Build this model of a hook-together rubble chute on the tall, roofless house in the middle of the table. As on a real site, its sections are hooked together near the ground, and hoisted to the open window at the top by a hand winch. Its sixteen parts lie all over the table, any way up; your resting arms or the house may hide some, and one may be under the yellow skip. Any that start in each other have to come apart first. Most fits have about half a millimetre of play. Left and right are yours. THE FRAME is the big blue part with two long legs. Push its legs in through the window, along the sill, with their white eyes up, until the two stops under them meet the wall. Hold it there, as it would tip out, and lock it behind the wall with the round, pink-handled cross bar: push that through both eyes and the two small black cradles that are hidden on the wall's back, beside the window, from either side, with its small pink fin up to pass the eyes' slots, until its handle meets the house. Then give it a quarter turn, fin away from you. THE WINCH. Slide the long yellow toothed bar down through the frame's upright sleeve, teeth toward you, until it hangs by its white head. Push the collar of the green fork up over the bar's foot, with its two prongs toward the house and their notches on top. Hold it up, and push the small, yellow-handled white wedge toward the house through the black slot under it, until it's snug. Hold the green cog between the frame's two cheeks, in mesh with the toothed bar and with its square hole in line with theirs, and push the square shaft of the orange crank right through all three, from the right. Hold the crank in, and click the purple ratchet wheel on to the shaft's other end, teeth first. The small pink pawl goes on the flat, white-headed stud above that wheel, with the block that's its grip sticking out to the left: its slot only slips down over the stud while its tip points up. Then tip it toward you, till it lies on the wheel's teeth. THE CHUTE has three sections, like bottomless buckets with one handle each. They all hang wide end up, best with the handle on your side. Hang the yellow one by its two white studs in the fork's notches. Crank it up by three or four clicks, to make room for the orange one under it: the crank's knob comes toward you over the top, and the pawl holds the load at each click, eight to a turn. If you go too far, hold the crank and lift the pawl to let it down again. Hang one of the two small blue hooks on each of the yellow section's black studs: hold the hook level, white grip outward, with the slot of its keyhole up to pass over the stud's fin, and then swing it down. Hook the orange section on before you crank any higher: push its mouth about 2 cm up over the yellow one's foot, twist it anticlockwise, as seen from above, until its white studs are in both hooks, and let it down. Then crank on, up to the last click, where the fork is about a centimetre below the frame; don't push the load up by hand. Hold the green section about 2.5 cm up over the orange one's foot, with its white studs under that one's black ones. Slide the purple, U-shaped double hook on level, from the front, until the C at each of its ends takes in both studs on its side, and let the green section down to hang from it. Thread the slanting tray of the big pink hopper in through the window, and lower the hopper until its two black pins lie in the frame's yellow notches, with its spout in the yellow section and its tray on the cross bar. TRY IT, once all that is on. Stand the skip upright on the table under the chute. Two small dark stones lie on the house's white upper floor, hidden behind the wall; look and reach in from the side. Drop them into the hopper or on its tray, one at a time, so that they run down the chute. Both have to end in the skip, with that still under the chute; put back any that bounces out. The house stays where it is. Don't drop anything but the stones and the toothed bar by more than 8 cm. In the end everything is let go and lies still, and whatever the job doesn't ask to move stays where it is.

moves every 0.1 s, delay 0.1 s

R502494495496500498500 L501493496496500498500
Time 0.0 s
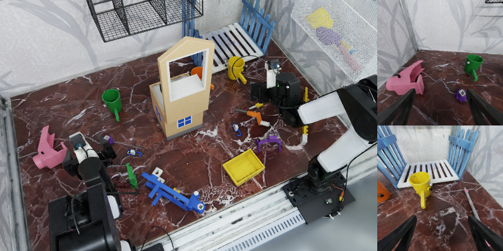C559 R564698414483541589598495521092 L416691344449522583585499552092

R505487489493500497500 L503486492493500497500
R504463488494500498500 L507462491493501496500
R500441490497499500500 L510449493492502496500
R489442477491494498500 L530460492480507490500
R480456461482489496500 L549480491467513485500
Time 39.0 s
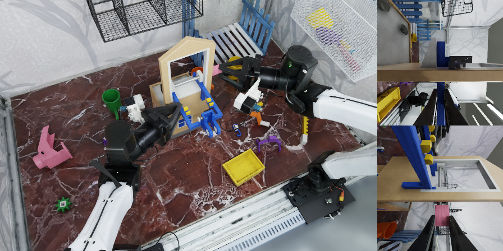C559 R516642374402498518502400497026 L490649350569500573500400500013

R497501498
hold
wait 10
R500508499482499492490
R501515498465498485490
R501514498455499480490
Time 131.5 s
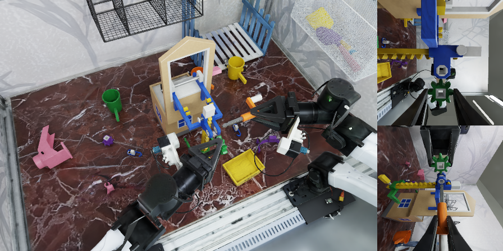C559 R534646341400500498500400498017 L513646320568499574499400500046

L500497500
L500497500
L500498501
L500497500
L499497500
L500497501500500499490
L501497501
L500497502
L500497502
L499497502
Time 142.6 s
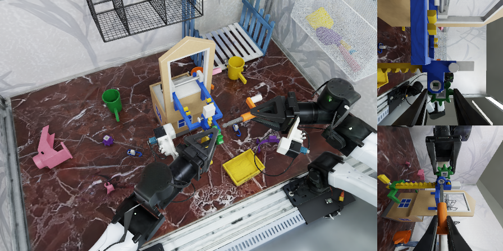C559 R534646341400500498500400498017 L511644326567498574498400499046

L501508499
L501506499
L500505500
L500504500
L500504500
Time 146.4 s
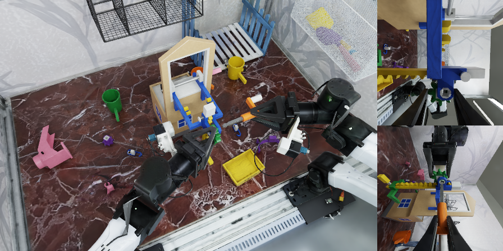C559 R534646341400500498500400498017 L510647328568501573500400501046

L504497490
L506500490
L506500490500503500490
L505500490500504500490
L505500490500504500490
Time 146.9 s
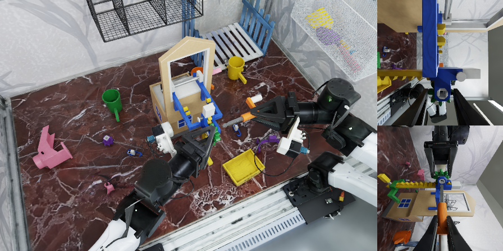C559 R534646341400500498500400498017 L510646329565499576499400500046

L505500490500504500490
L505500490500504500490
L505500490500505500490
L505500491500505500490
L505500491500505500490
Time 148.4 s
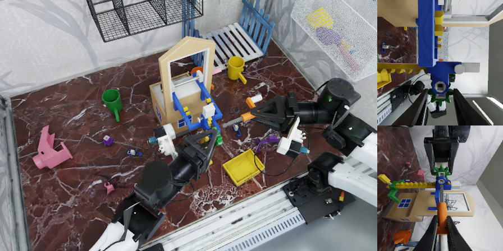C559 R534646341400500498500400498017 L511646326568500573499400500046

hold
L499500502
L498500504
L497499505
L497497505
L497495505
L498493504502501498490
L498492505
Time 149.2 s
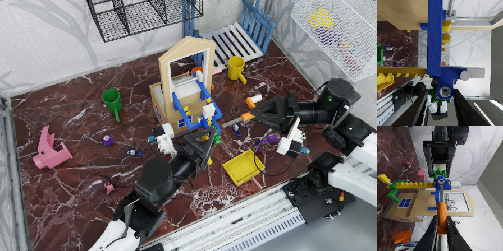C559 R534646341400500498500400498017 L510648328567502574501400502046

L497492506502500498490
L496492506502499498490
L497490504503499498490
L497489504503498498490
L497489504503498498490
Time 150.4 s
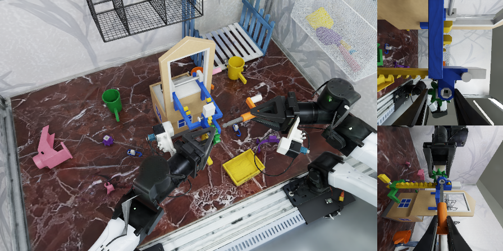C559 R534646341400500498500400498017 L510647328569502572501400502046

L497491503503498498490
L497491503503498498490
L497491503503498498490
L497491503503498498490
L497491503503498498490
L497491503503498498490
L497491503503498498490
L498492501502497499490
L499493499502496499490
L500494497502496499490
L501497496501496500490
L502496493501498499490
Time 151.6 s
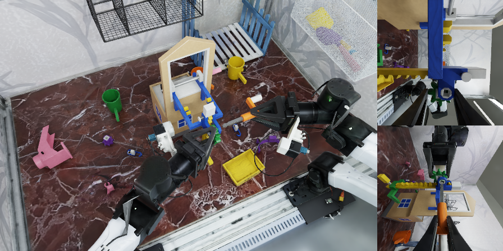C559 R534646341400500498500400498017 L510647328568502573501400502046

L503496491
L504497490501501499490
L505500490
L505500490500504500490
L505501490500504500490
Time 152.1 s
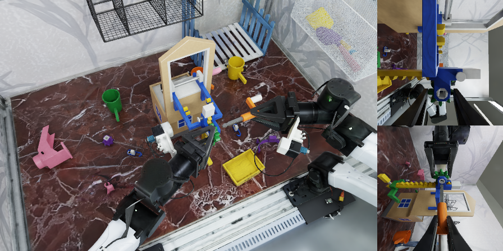C559 R534646341400500498500400498017 L509646329565500576500400500046

L505500490500504500490
L505501490500504500490
L505501490500504500490
L505501490500504500490
L505501491500504500490
L504501491500504500490
L504502492500504500490
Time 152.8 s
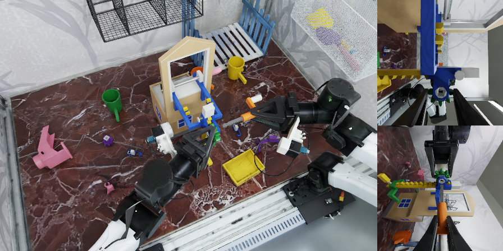C559 R534646341400500498500400498017 L510645328565499576499400499046

L503507497498502501490
L502511500497501502490
L502511501497500502490
L501510501497500502490
L500510502496501502490
L499510503496502502490
L498507505497502502490
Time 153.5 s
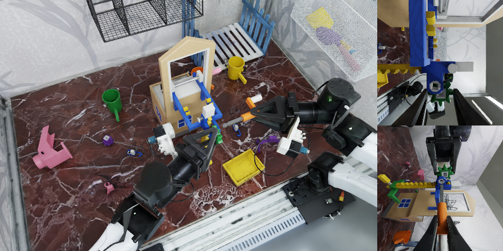C559 R534646341400500498500400498017 L511644326567498574498400498046

L497503506
L497501506
L497499507
L496499508
L494499510499498500490
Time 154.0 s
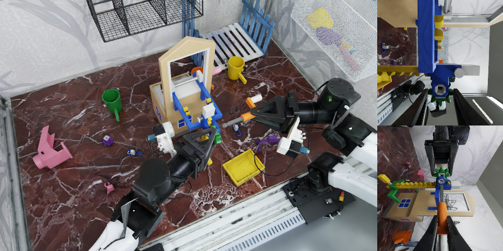C559 R534646341400500498500400498017 L510646327569500572499400500046

L494497509
L495496509500497500490
L495497509500497500490
L495497509500496500490
L495497508500496500490
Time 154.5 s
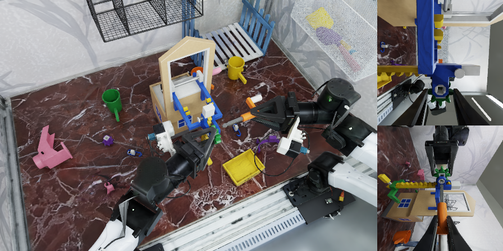C559 R534646341400500498500400498017 L510645327571500571499400500046

L494496508500496500490
L494497508500496500490
L494497507500496500490
L494497507500496500490
L494497507500496500490
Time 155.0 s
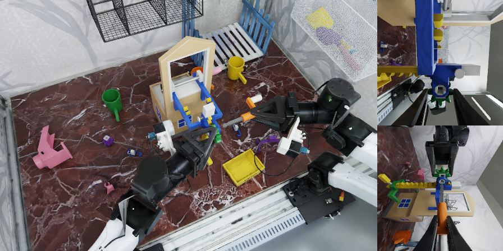C559 R534646341400500498500400498017 L510645327571500570499400500046

L494497507500495500490
L494498507500495500490
L494498507500495500490
L494498507500495500490
L494498507500495500490
L494498507500495500490
L494498507500495500490
L495499505500495500490
L496500502499494500490
L499499498500496500490
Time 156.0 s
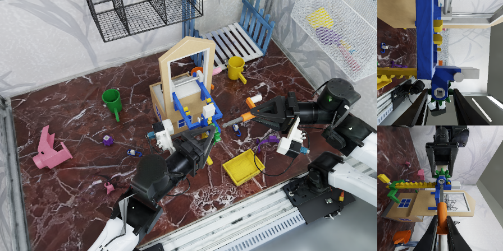C559 R534646341400500498500400498017 L509646329569501572500400501046

L502500491
L503501489
L504500487
L505500485
L507499483500504500490
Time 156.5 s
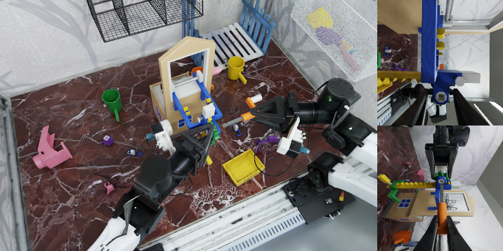C559 R534646341400500498500400498017 L509646330565501576500400502046

L507499482501505500490
L507499483501505500490
L506500487500504500490
L505502490500504500490
L504502491500504500490
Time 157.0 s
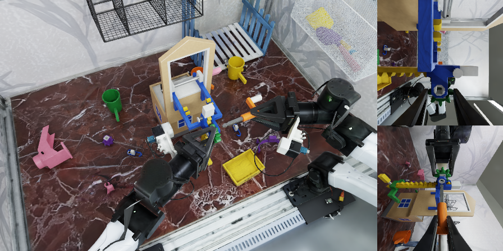C559 R534646341400500498500400498017 L510645327566501575500400501046

L505502491500504500490
L505502490500504500490
L504503491500504500490
L503503493500503500490
L502505496
L502504498
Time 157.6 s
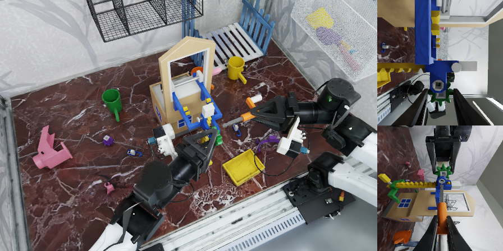C559 R534646341400500498500400498017 L511645325567500574499400500046

L501503499
L501502500
hold
hold
hold
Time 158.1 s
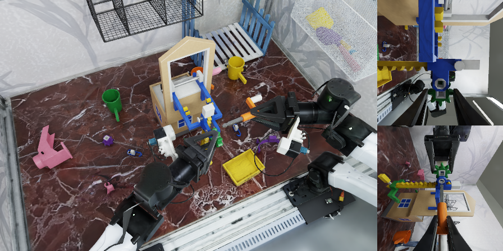C559 R534646341400500498500400498017 L511645325568501573500400501046

hold
L500499502
L499498503
L498498505
L498497505501500500490
L497496506
L497495506
L496495507502499499490
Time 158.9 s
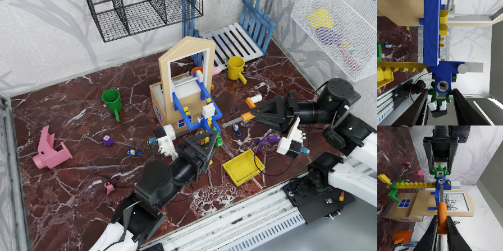C559 R534646341400500498500400498017 L511647326568502573501400502046

L495495507502498499490
L496493506502498499490
L497493505502498499490
L497493504502498499490
L497493504503499499490
L497493504503499499490
L498492504503499499490
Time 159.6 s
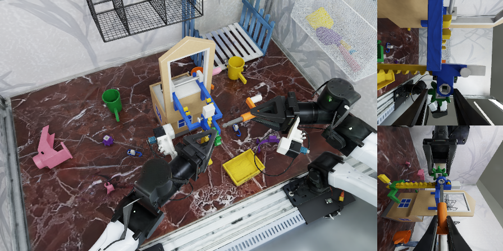C559 R534646341400500498500400498017 L510647327568503573501400503046

L498493503502499499490
L498493503
L498493502
L499493501
L500494500
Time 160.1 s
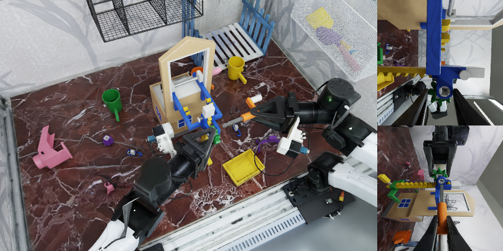C559 R534646341400500498500400498017 L510647328568502574501400502046

L500494500
L500495500
L500496500
L500498500
hold
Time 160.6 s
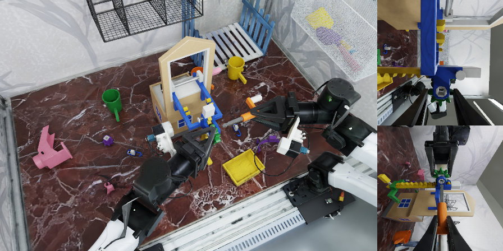C559 R534646341400500498500400498017 L510646328568501574500400501046

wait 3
L500499500
L500498500501500499490
L500498501
L499499502
L499500503
L499501503
L500502503
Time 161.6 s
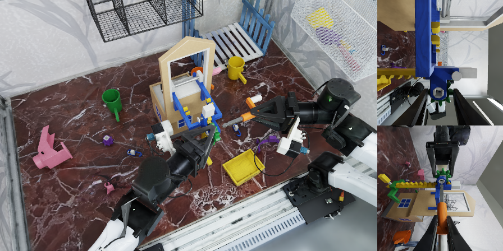C559 R534646341400500498500400498017 L509645328567500574499400500046

L500502503500500500490
L499502503
L499503503
L499502502
L500502501
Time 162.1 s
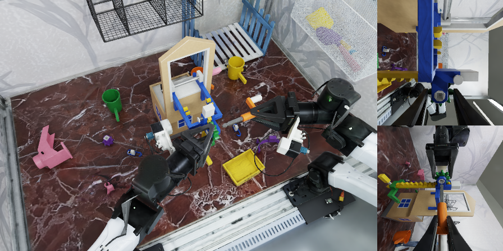C559 R534646341400500498500400498017 L509645329567500574500400500046

hold
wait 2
R498499500499501500490
R496498501499502501490
R495499499
R494500497499500501490 L500502500
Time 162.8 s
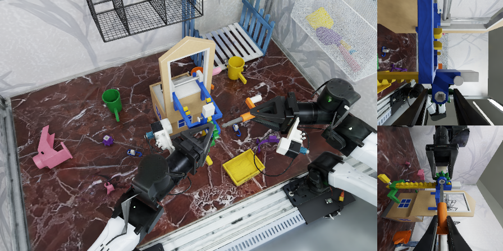C559 R534646341400500498500400498017 L509645330567500574499400500046

R495502498 L500502500
R497502501 L500503500
R498503502 L500503500
R499504503 L500503500
R499504502 L500502500
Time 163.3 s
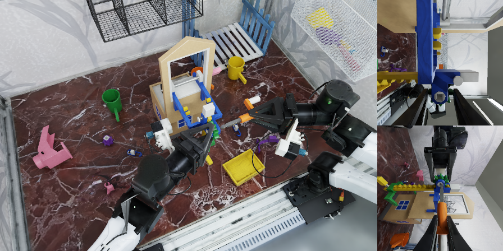C559 R533645339400499497501400497017 L509645330567499574499400499046

R499504502 L500502500
R499504502
R499503501 L500502500
R499502500 L500502500
hold
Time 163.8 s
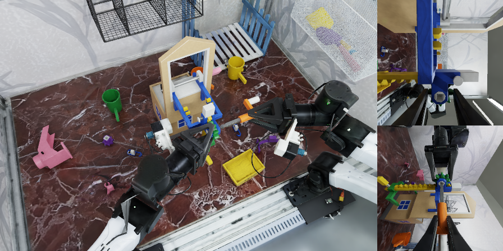C559 R533646340400499498501400499017 L509645330567499574499400499046

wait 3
L500502500
R499499501
R498499501
R498499501
R498498500
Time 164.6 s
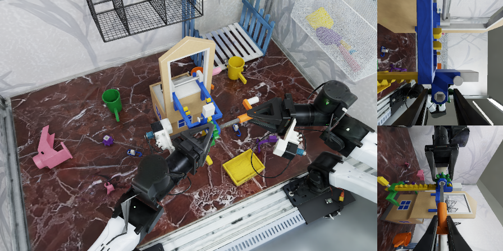C559 R532646340400500498500400499017 L509645330567499574499400499046

R498497499
R498497499
R498497500501501501490
R498496500
R497497499
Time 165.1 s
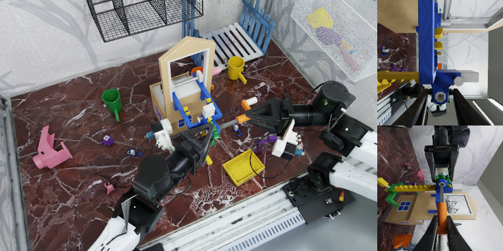C559 R531646340400500497500400499017 L509645330567499574499400500046

R496499497500500500490
R497499498
hold
hold
hold
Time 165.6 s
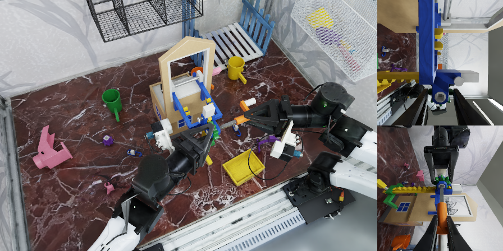C559 R530646339400499497501400499017 L509646330567499574499400500046

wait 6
R499498501501501500490
R497498501502502500490
R496498501
R496498501
R496498501
R496498501
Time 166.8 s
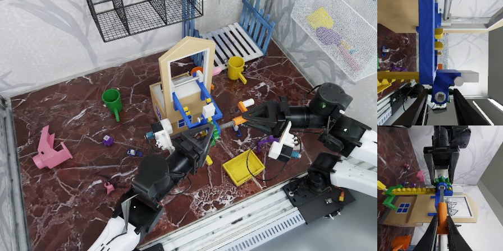C559 R529646338400500498500400500017 L509646330567499574499400500046

R496499500501501500490
R496500498501500500490
R497500499
hold
hold
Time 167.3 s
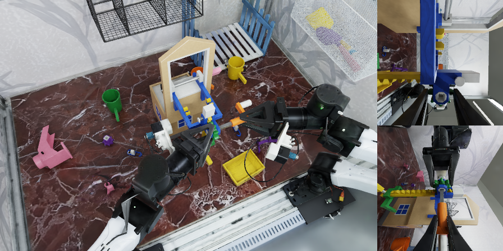C559 R527646337400500498500400499017 L509646330567500574500400500046

hold
hold
L500499500500499500514
L500499500500499500512
L500499500500499500510
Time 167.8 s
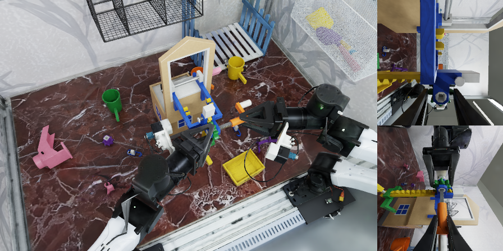C559 R527646337400500498500400499017 L509646330567500574500400500052

hold
hold
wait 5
R499499501500501501490
R497498501500502501490
R495498500
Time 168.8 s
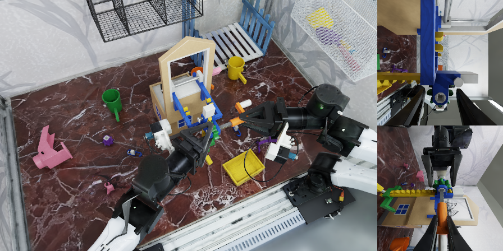C559 R527646337400500498500400498017 L508646330566500575499400500057

R494498500
R494499499
R494500497499500500490
R496500498
R498500499
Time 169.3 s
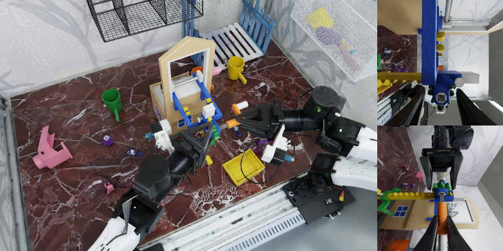C559 R525646336400500498500400498017 L508646330566500575500400500057

hold
hold
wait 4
R497498501500501501490
R495497501501502502490
R492497500
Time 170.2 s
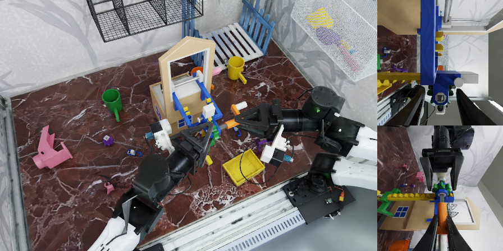C559 R524646336400500498500400499017 L508646330566500575500400500057

R492497500
R492497499
R492497499
R495497501
R495498500500501500490
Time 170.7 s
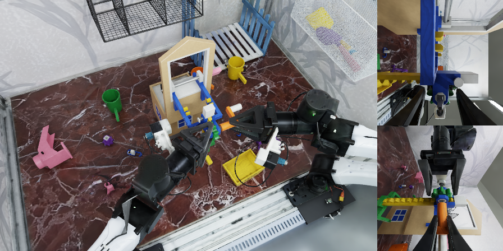C559 R521646334400499498501400498017 L508646330566500575500400500057

R496499499500500500490
R495499498499499500490
R497499498
R498499499
hold
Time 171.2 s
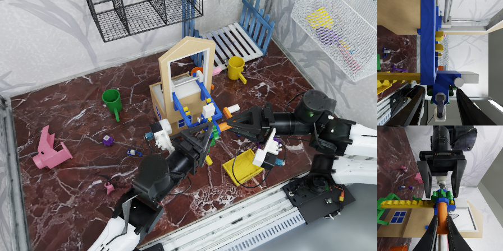C559 R519646334400499498501400499017 L508646330566500575500400500057

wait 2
L489508488498500504500
L479516477497500507500
L492508465501503516500
L511508462504507525500
L519491478502502523500
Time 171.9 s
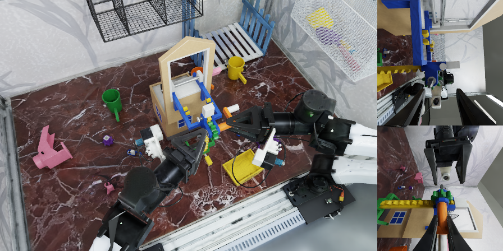C559 R519646334400499498501400499017 L505640321568498574503400494057

L511473497500494516500
L482470523501483512487
L462478538501478512487
L447493547500475514493
L443499548498475515500
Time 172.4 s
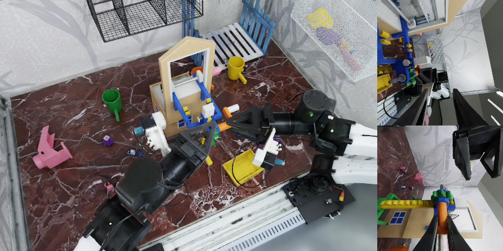C559 R519646334400499498501400499017 L504624321561502579518402489045

L443504546496476515500
L442508544494477516500
L442519543490478517500
L441528542487478517500
L445541539483480517500
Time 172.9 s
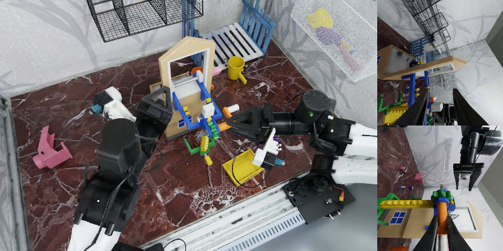C559 R519646334400499498501400499017 L480622340528513595537407502045

L448550536480481517500
L451559531477483516500
L452561526476484516500
L454563521475485515500
L456566517474486515500
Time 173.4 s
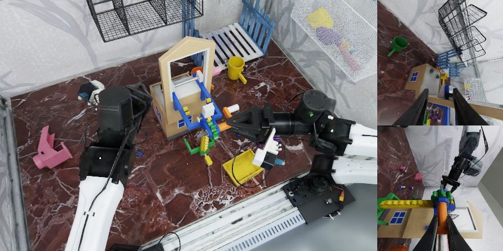C559 R519646334400499498501400499017 L462641355502542591549420535045

L457570512472487515500
L457572507472488515500
L457572502471489516500
L457572498470489516500
L457571493469490516500
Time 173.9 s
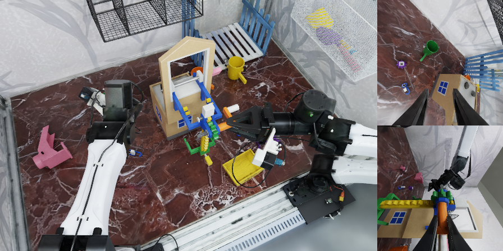C559 R519646334400499498501400499017 L449667361482568571554447565045

L456570489469490516500
L456569484469491516500
L457567481469492516500
L463557482473493513500
L470547484478494510500
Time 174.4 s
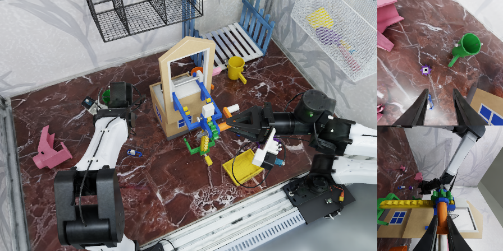C559 R519646334400499498501400499017 L436694361465584541553482583045

L478529486485495507500
L484516487490496505500
L488508487493496504500
L489507488494497503500
L490508487494497503500
